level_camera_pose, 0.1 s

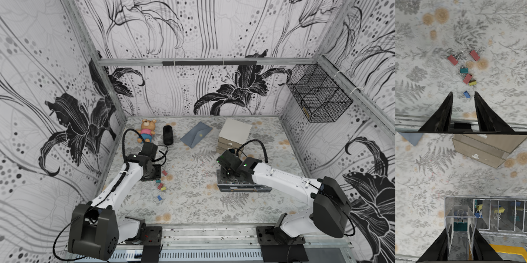R 143 768 369, -10 91 40, 99 11 0, 32. L -220 772 364, -2 97 25, 100 0 10, 37. Camera 882, 0 76 64, 100 0 0
R536692342490591540599511500032 L445693341498597525600500510037

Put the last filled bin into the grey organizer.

R536691343488590541599513501029 L445693341498597525600500510036
